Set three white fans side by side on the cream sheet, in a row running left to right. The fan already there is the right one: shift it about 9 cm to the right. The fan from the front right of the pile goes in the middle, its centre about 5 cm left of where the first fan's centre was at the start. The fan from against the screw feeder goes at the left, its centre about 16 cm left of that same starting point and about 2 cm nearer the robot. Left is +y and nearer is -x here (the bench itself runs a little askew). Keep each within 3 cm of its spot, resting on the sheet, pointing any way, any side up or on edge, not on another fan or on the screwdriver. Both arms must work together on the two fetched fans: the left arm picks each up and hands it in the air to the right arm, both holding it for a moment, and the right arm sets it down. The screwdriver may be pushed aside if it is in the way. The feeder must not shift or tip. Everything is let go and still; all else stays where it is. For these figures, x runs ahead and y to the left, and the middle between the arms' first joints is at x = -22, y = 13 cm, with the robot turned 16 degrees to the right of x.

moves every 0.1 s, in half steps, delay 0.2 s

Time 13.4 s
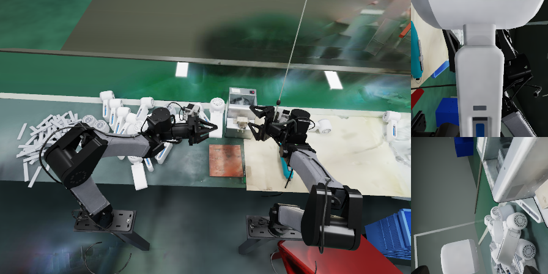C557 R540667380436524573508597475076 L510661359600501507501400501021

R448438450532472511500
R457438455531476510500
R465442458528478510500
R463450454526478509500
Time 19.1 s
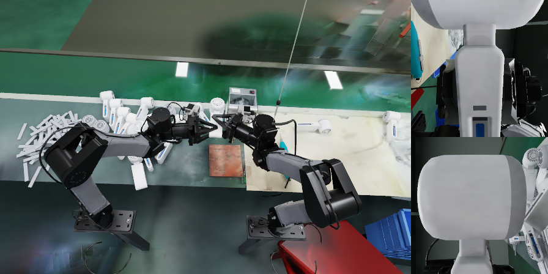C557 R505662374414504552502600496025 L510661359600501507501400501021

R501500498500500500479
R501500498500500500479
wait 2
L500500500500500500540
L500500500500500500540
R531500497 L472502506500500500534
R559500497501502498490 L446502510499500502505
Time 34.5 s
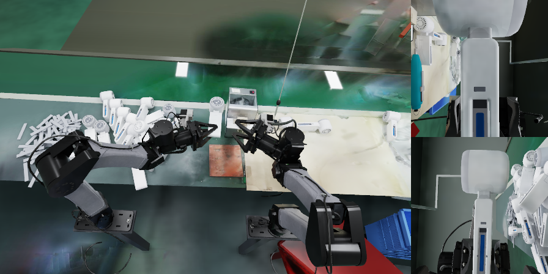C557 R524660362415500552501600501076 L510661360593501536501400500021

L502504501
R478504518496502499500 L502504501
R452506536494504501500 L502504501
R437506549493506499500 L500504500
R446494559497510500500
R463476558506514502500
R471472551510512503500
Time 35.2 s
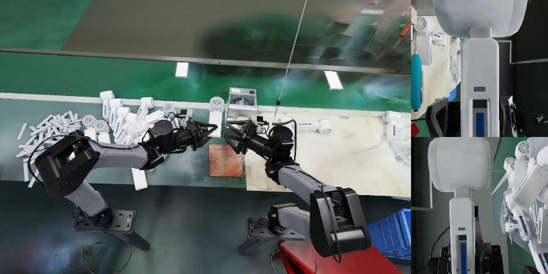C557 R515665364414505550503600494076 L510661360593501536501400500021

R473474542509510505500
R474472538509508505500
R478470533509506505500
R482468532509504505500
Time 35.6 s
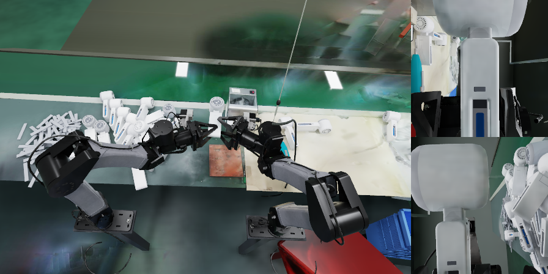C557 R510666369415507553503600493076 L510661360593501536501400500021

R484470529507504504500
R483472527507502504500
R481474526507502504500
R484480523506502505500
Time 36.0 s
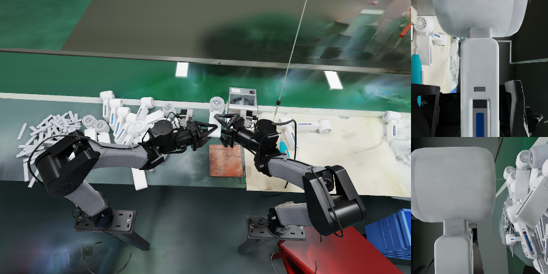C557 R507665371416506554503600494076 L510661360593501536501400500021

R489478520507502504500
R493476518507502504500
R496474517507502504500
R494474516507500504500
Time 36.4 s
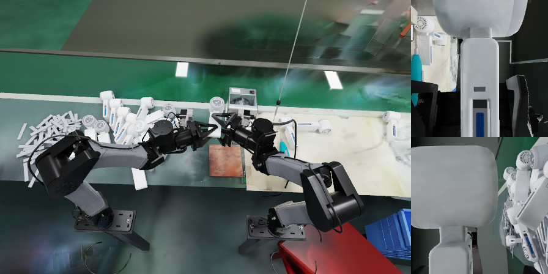C557 R505665372417506555504600494076 L510661360593501536501400500021

R496474515507500504500
R495478512506500505500
R498488506503500503460
R499498502502500501460
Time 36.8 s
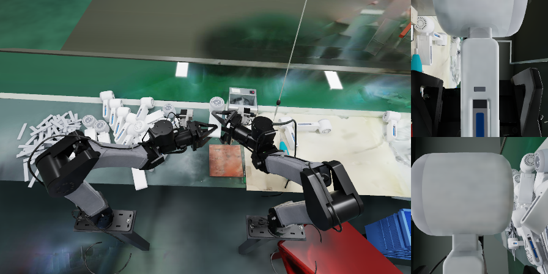C557 R505663374417504555503600496076 L510661360593501536501400500021

R500498500500500500460
R500500500500500500463
R500500500500500500473
R500500500500500500479
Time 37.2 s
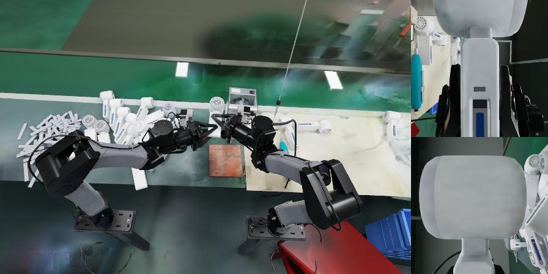C557 R505662374417503555502600497025 L510661360593501536501400500021

R500500500500500500479
R500500500500500500479
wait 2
L500502500500500500540
L500502500500500500540
R529500496 L480502502500500500534
R558496493500502497490 L461502507500500500505
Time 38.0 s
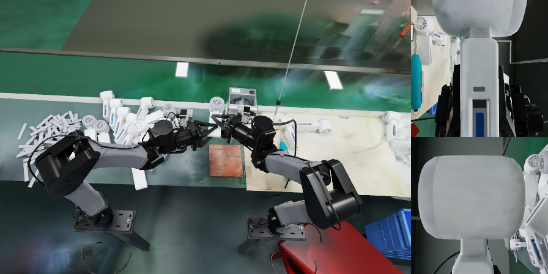C557 R505662374417503555502600497022 L510661360593501536501400500043

R581494486500504490490 L444500508
R587492473502504481490 L434482508
R577498457503502468490 L434470505505504494500
R569510453499504460490 L435470501505506494500
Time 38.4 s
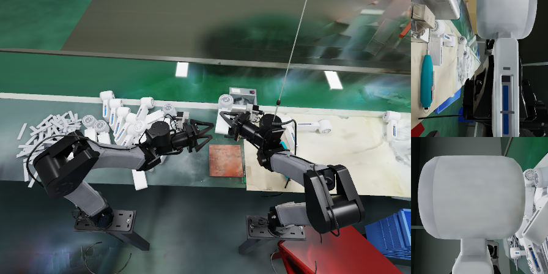C557 R514660377421504561503600497022 L505666361593505537504400503062

R563516458497508453490 L457478496504506495500
R559510469498510449490 L478482492503506497500
R559508476499514448490 L493482489503506497500
R565510481499518445490 L495484491503504497500
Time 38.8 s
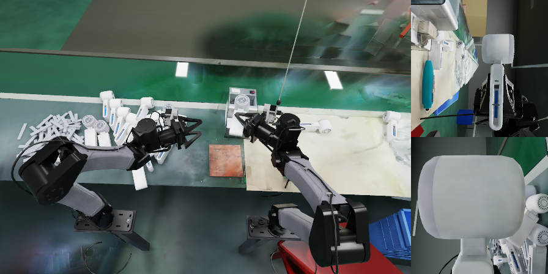C557 R527657373428515567518598497022 L496664363592503538502400502062

R568518483497520443490 L495484493
R571520486497520441490 L495484493
R570522487495518439490 L494486495
R571522489494516438490 L496492499
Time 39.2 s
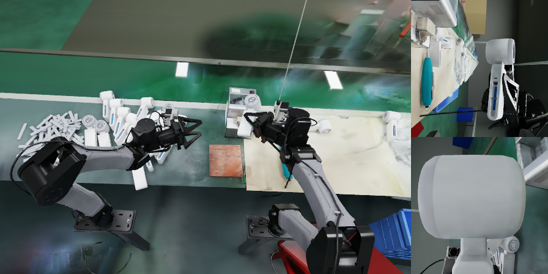C557 R536656372440531574540591495022 L496663362593502537502400501062

R570522490494514438490
R570524493492512437490 L497502503
R568530499488508436490
R567536503485506436490
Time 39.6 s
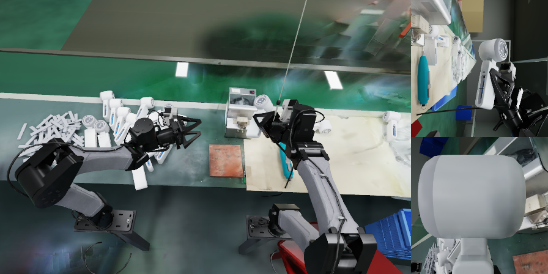C557 R546658372457546578562577488022 L496661362593501536501400500062

R565540506481504438490
R565542506481500438490
R561546508480498439490
R558550509477494440490
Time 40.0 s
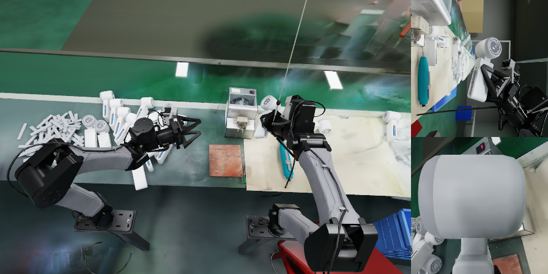C557 R555662374476561575580556480022 L495661362593501536501400500062

R556558507474492443490
R553564508473490444490
R547572502474488450490
R543576501474488456490
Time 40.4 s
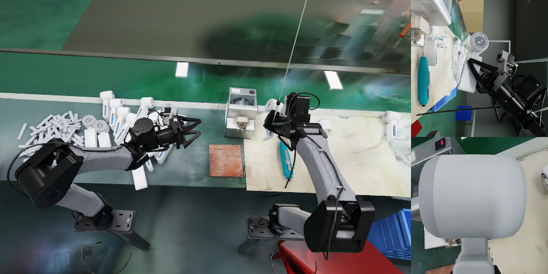C557 R562670377492574567592531476022 L495661362593501536501400500062

R534580499476488463490
R528586500479490469490
R521592497482490478490
R515600491483492483490
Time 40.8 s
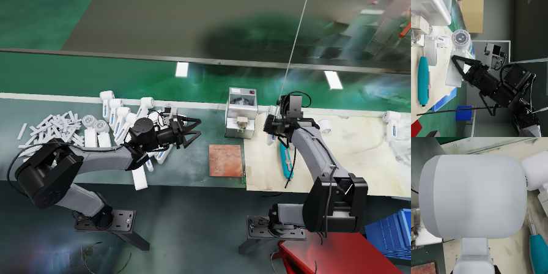C557 R568681379505582557597510477022 L495661362593501536501400500062

R510600490486492489490
R509598495489494491490
R508588496491496492490
R507580498492496494490
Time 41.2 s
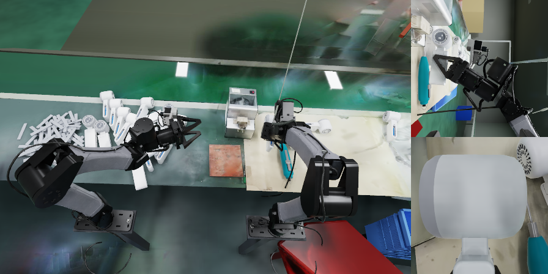C557 R569696379508587549598502479022 L495661362593501536501400500062

R505560497495496496490
R505548494497496495490
R506532489
R506522487
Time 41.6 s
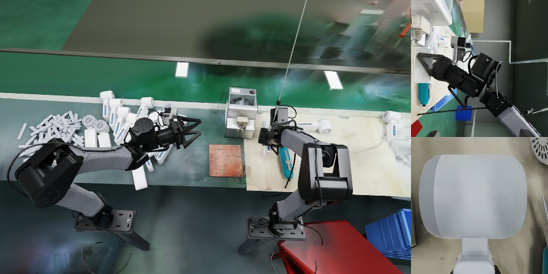C557 R570706380509588546598501480022 L495661362593501536501400500062

R506518484495498496490
R505520481493498496490
R505522478493498496490
R505522478493498496490
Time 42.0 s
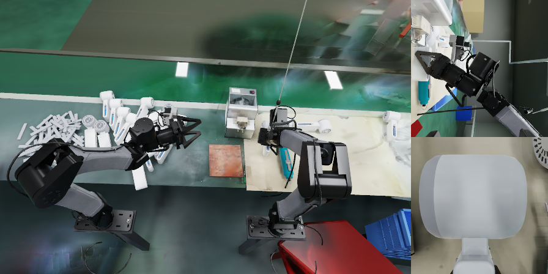C557 R570707382509587548598501480022 L495661362593501536501400500062

R504526480493498496490
R503524487494498498490
R502516494497498497515
R503506497500500500515
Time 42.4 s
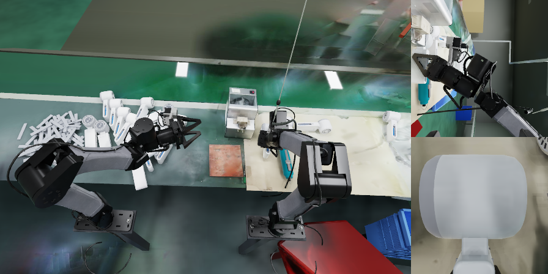C557 R570710380509588546598500481022 L495661362593501536501400500062

R501472498500500500513
R501444493
R499426492
R500400490
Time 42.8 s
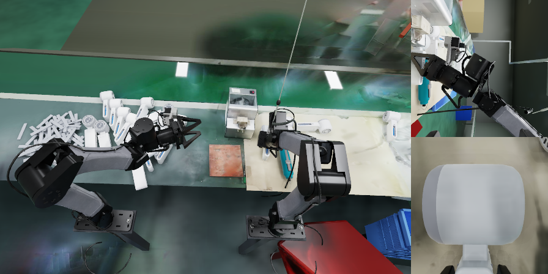C557 R570710380510588546598499481035 L495661362593501536501400500062

R498396480
R498402467493500499500
R498434465490500500500
R510438459487500500500
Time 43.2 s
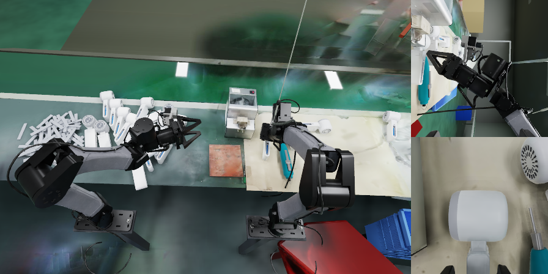C557 R570696382510586550598500481035 L495661362593501536501400500062

R520434457486500501500
R527414458489500501500
R522424464493500502500
R525434461493498505500
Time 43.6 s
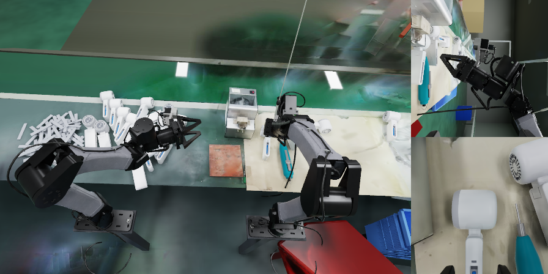C557 R572687380511587548598498481035 L495661362593501536501400500062

R528448456491496505500
R531448459491496505500
R521446465494494508500
R510452469495490509500
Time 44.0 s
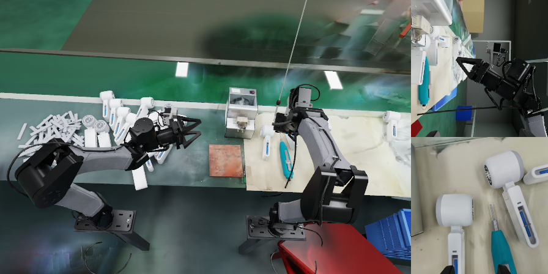C557 R579677377515587547597496478036 L495661362593501536501400500062

R507462469495490509500
R503468471495492509500
R499468473498492509500
R496468476498494509500
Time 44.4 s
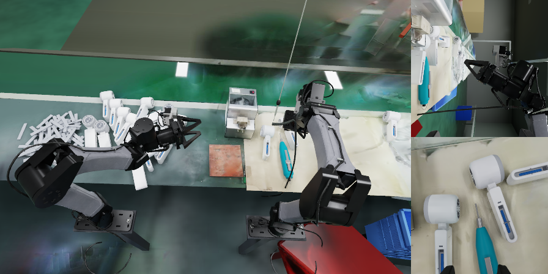C557 R585672376515588546597495478036 L495661362593501536501400500062

R495470478500494510500
R497468479500494510500
R497470479500494510500
R492472481501494508500
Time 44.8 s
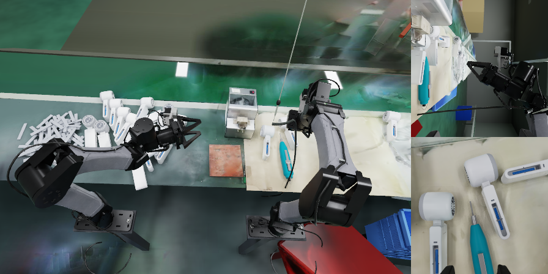C557 R587670374514588545598495479036 L495661362593501536501400500062

R486476483501494508500
R483480483500494510500
R483480483500494510500
R484480485501496508500
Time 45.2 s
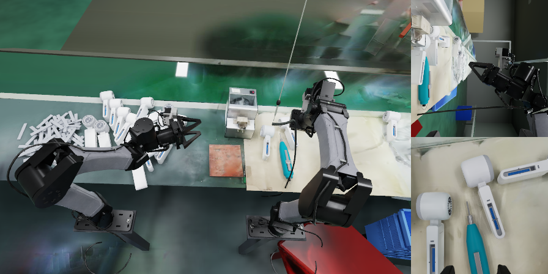C557 R589669374514588545598495479036 L495661362593501536501400500062

R484480485501496508500
R486482486501496508500
R490488490501498506500
R494496495
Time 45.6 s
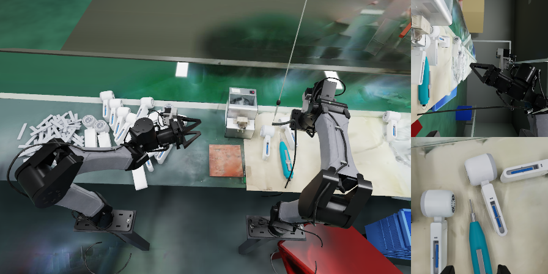C557 R588668373512588545598497481036 L495661362593501536501400500062

R497504497
hold
hold
hold
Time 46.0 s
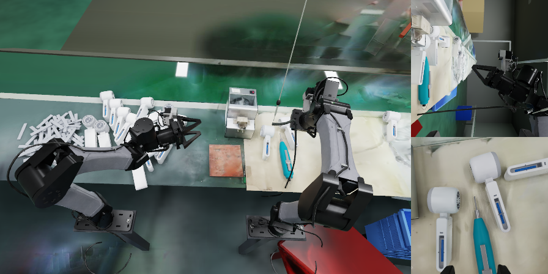C557 R587666372510589546598499481036 L495661362593501536501400500062

hold
hold
hold
hold
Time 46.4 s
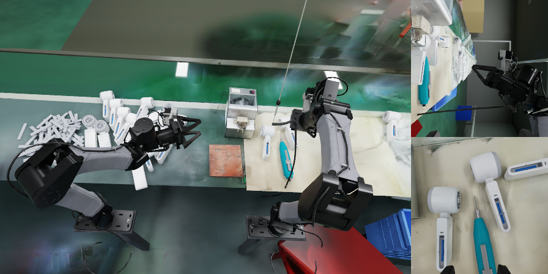C557 R587667372510589545598499481036 L495661362593501536501400500062

hold
hold
hold
hold
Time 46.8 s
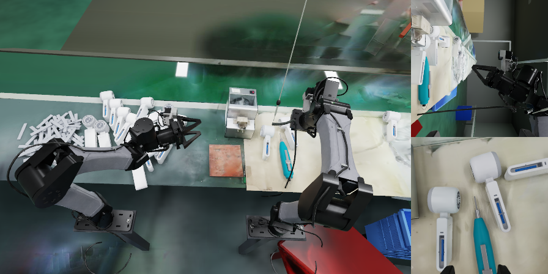C557 R587667372510589545598499481036 L495661362593501536501400500062

hold
hold
hold
hold
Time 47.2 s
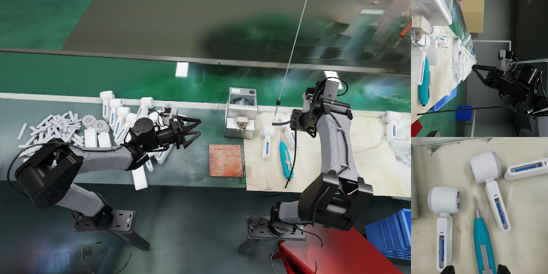C557 R587667372510589545598499481036 L495661362593501536501400500062

done
